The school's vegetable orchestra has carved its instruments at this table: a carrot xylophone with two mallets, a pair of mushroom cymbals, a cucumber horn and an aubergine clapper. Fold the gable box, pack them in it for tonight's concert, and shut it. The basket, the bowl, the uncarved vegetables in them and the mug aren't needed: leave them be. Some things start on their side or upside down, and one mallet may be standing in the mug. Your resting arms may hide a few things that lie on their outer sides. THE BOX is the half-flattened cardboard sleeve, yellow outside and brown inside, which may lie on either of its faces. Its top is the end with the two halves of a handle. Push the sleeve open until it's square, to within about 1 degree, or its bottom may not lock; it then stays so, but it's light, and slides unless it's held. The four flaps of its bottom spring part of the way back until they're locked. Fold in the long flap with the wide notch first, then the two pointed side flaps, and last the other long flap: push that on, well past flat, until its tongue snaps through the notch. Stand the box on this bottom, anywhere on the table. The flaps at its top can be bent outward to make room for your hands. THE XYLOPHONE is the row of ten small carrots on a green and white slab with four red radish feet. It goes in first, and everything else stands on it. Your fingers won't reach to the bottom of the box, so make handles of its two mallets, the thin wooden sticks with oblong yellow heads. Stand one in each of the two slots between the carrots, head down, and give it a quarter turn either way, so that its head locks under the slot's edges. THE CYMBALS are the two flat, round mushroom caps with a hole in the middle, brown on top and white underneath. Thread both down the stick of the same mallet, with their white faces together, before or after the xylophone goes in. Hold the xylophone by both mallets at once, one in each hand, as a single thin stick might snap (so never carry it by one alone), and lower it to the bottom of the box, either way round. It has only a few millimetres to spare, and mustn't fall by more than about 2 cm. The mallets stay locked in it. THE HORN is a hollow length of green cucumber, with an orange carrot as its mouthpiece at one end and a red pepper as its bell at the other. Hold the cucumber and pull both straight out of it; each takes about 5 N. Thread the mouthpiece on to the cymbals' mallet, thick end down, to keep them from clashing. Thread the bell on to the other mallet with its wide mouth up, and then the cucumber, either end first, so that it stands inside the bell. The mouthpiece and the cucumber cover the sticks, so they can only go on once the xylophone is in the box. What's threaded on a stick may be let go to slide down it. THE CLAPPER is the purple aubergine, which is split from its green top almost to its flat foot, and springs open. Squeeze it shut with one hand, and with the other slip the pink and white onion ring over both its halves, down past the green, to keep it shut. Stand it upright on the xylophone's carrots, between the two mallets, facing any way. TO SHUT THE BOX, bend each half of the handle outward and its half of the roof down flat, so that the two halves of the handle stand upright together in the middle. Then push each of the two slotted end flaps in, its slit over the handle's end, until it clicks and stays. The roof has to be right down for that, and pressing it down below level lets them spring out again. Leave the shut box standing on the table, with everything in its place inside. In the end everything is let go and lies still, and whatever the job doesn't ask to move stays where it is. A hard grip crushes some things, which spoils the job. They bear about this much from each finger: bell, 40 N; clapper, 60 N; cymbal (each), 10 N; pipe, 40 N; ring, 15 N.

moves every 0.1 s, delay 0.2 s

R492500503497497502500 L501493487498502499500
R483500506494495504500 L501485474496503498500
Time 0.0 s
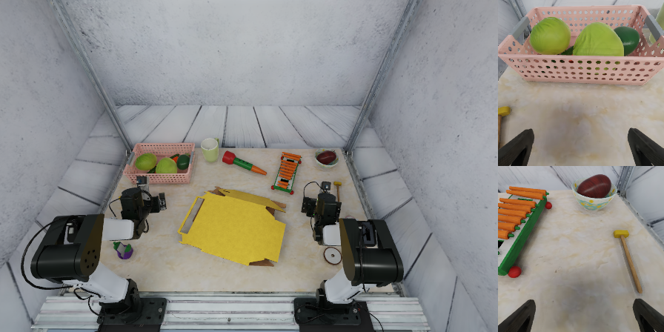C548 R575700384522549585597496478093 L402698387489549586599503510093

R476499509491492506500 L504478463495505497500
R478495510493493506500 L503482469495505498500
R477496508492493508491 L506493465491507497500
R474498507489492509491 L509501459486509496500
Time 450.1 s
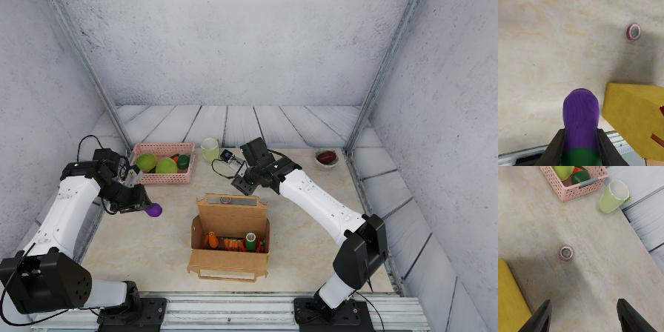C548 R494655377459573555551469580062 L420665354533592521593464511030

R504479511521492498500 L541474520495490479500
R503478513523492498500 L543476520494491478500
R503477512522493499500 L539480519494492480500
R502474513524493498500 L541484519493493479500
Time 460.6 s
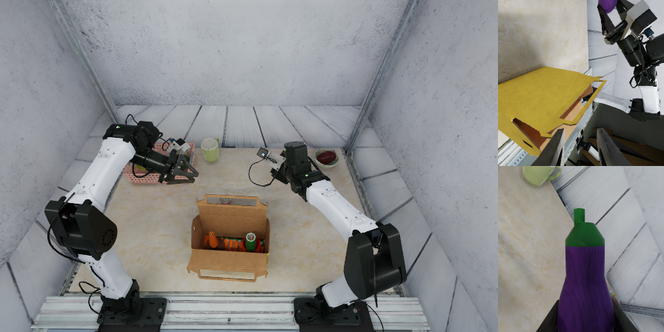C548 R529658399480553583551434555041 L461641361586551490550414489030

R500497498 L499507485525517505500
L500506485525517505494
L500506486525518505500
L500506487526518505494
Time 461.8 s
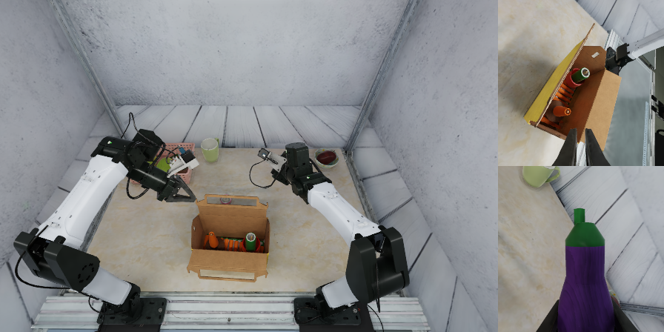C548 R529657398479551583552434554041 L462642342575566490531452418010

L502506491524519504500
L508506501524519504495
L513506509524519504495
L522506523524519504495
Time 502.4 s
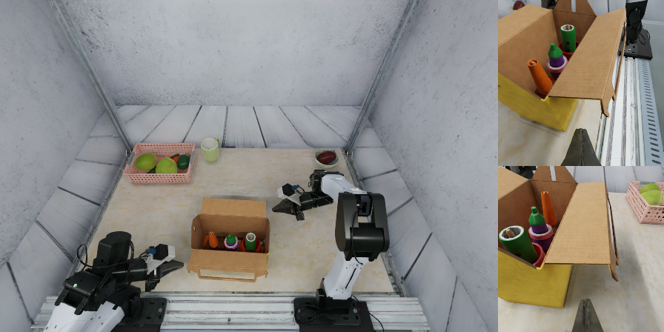C548 R522680359408540495493499600000 L453677310585547525529499404000

R500502499
R500502499
R501502499
R501502499
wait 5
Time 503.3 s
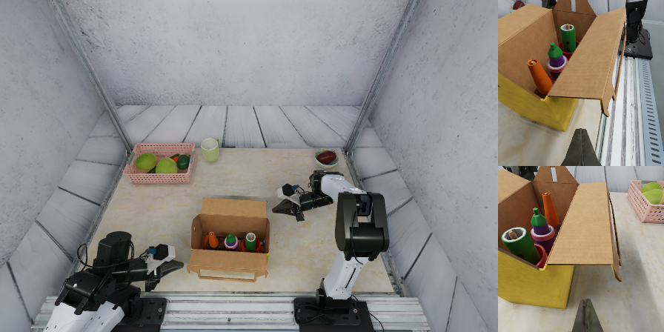C548 R521681358408539494493500600000 L453677310585547525529499404000

hold
R491501501 L509501499
R481501502 L518501498
R472500504 L525500500
R470495508504500501500 L525496511501492499500
R482480513506501501500 L516486520502487498500
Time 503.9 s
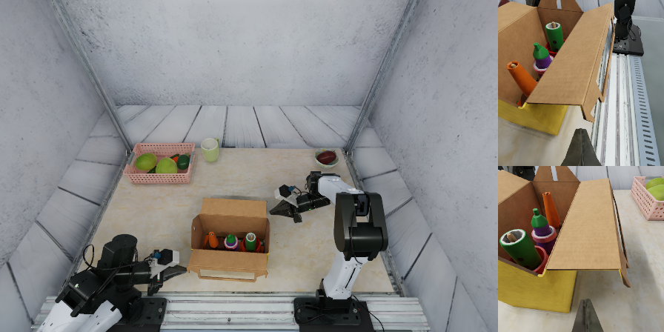C548 R517683356409540490492506600000 L458680305586549515518498402000

R492468515507502502500 L508478523502486498500
R498460513507503502500 L502470524503488497500
R499457508507502502500 L502463519503492496500
R499459499506501501500 L502464518503495496500
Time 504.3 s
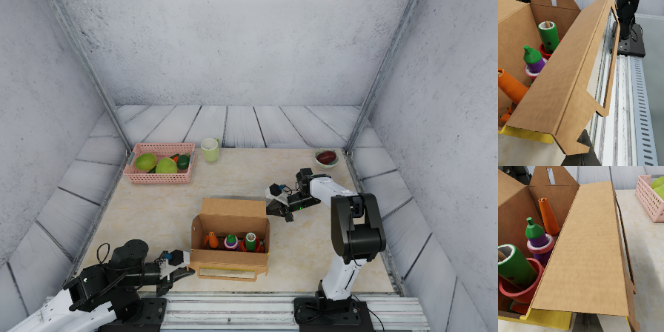C548 R512680358409540491492505600000 L461678307584551521526498403000

R498463494505500501500 L502468517503498497500
R498468488505500501500 L503473518502500498500
R498471485505500501500 L504475517503503498500
R497475482505498500500 L505478517503503499500
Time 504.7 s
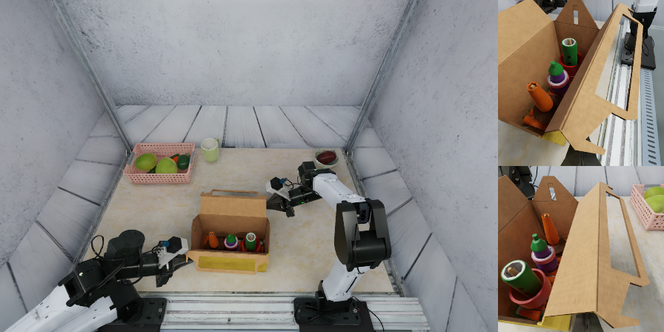C548 R512672357409540492493504600000 L461671314582550528534497406000

R496480478504497498500 L506479517503503499500
R496488478504494491500 L507481516502499503500
R496492478505491485500 L508483516501495507500
R496495479507489481500 L507487518500490510500
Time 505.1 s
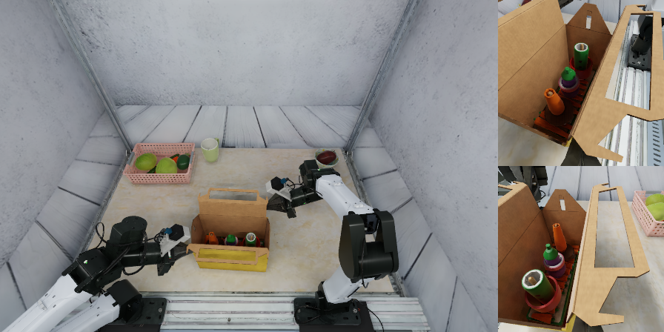C548 R511667351410542491492504600000 L461668319580553528535496406000

R498497480509487479500 L504492520498486512500
R498500478508487480500 L502494523498484511500
R498501477508487481500 L499496523498483511500
R501500484508491486500 L497498519498486509500
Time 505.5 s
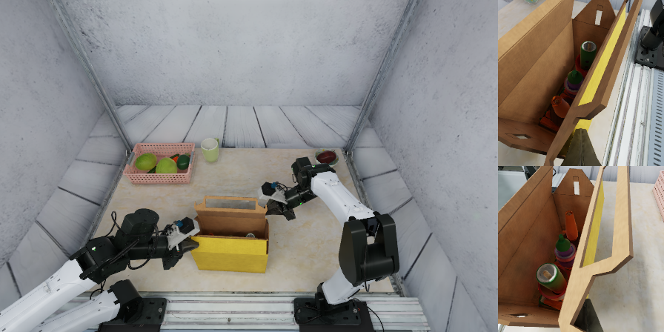C548 R510668346421559482481503598000 L465667322572563530541497409000

R503498491507494490500 L495498514499489506500
R521480502507497494500 L481481503501492503500
R536463509506499496500 L467466492501494502500
R532466509506499498500 L470466491502496501500
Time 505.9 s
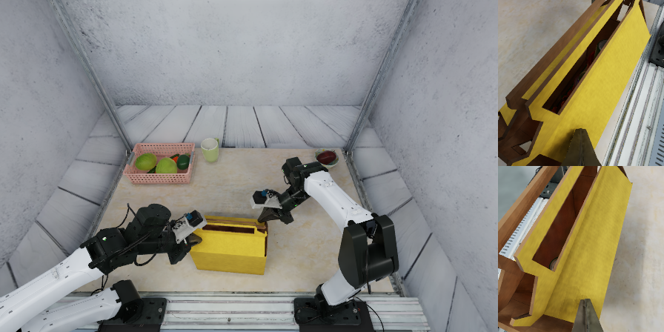C548 R509669341430568478474505596000 L464668325563570534549497413000

R520481502504497498500 L480479493
R507497492501495498500 L492500493498501504500
R503498496502496499500 L496506496496501505500
R502497500504497499500 L498502498498501503500
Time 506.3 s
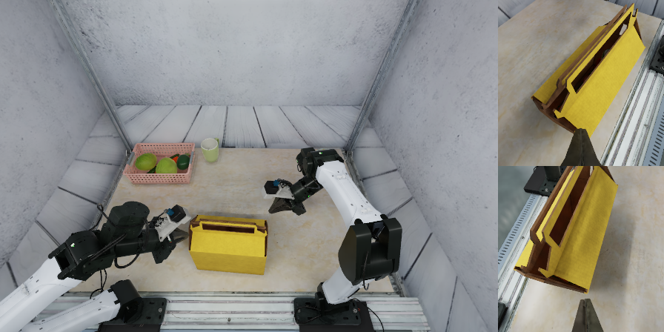C548 R517661344430569480476503597000 L457658323563566540554500416000

R501497501504497499500
R501497502504498499500 L500497500
R500498502503499500500 L500495501
L501496501
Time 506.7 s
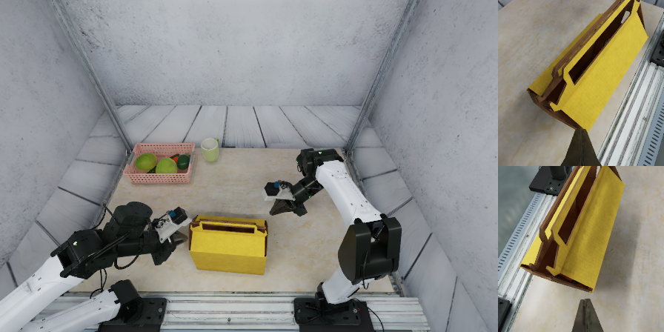C548 R518661344431569480474502596000 L456660323561569538553499415000

L501498500
hold
hold
hold
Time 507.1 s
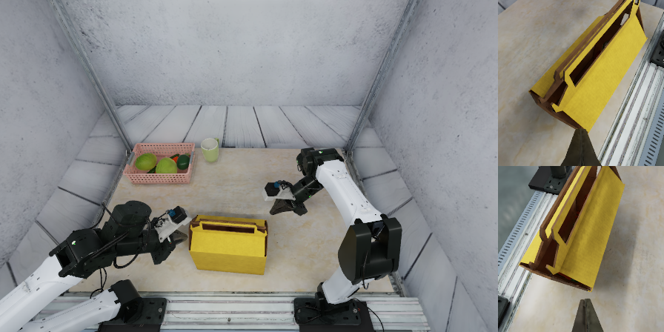C548 R518661344431570480473501596000 L456659323562569538553500415000

R507499489501504500500 L505487504500501500523
R514499476501507500500 L510473507500501501523
R518500470501509500500 L513467509500502501513
R520499467500512500500 L512477508500505505508
R521502466499514500500 L508490507499509510508
R516505474497512500500 L504499503498508511500
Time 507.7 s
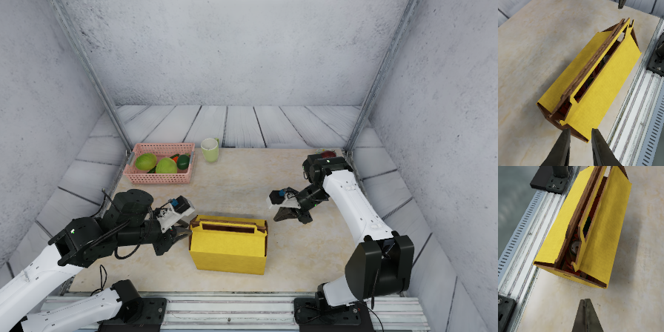C548 R522660335430570486478497598000 L461649327562569538552501414026

R506508482497513500509 L506502502498512513506
R497513489496515500509 L506507502497515516506
R486521500495519502516 L508503502497519517509
R477522511497521505511 L509504502496522518506
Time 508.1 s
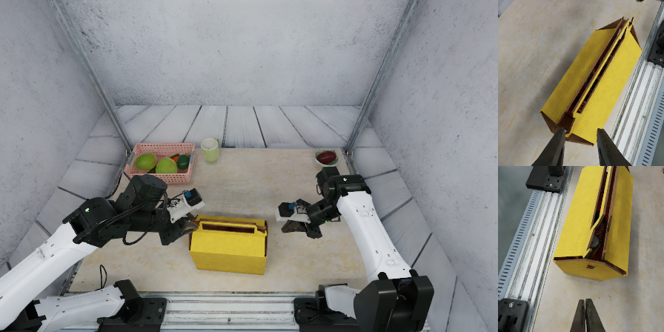C548 R526662328429570495490497599008 L464649330556578530542505410035

R482516516498518505505 L507506501495523518509
R490507519499514504500 L506507499494524517506
R496500517500510503500 L505507498493524516509
R499500511500506502500 L504507498491525516506
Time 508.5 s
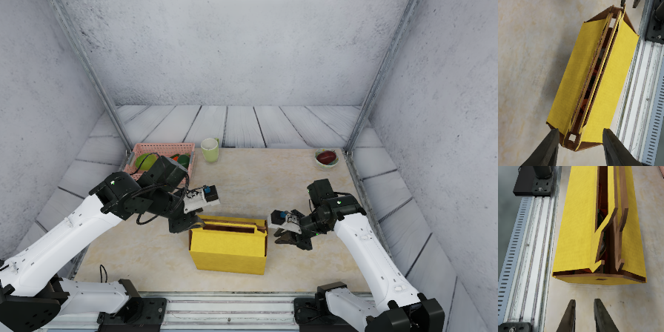C548 R520667327427568502503501600018 L469648334547587517522508403046

R500502506500504501500 L506513495491522514506
R500502504499503501500 L507519492492518511500
R500502502 L503518488493512508500
L504516489495508504500
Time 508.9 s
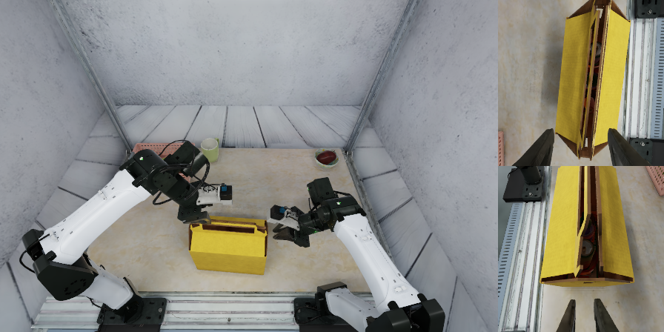C548 R520667330426567505507500600018 L474651336537593504501504400055

L505514491496505502500
L505515492497503502500
L506516494497502502500
L506516495497501501500
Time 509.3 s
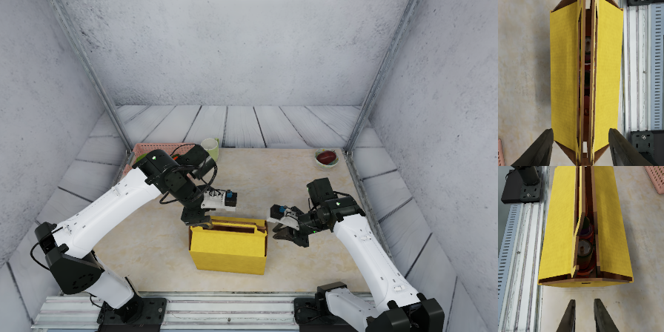C548 R520667330426567506508501600018 L475654335534594500494502400055

L506515497
L505516497497500501500
L506515496
L504513496497499501500
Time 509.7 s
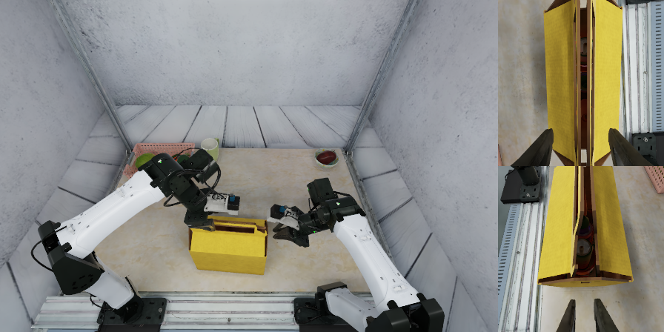C548 R520667330426567506509501600018 L477656334535594500493502400055

L503510496497499502500
L501508496497499502500
L500508496497499502500
L500507496497499502500
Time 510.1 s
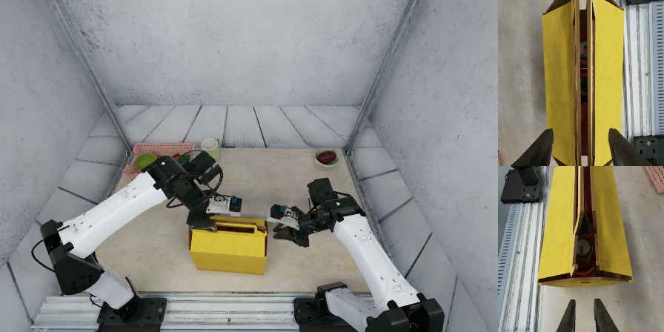C548 R520667330426567506509501600018 L478658334535594499492502400055

L500507497497499502500
L499507497497499502500
L499506497
L499504498
L500501498
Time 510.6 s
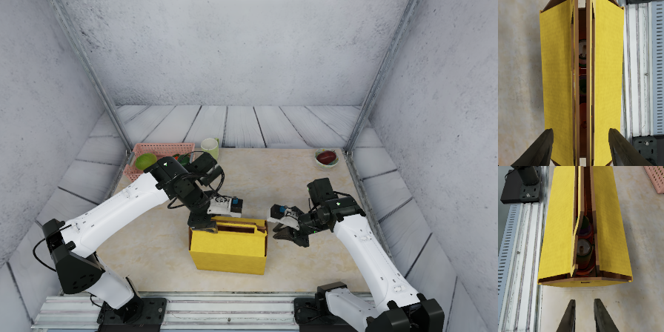C548 R520667330426567506509501600018 L478659334533594498493500400055

hold
hold
L500506500500500500495
L501513500500500500495
L502517501500501499494
